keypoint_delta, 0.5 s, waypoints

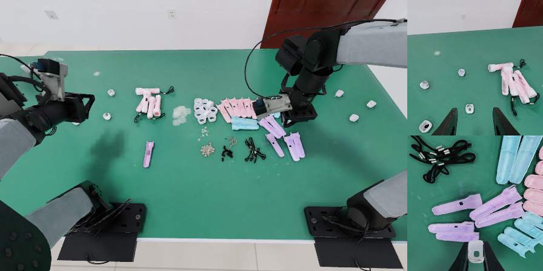R 237 443 323, 0 100 -1, -6 1 100, 18. L -348 376 367, 13 45 88, 99 0 -14, 43. Camera 522, -2 85 53, 100 2 0

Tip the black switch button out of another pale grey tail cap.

R578499501420490526443490515 L500500500505500499496500501
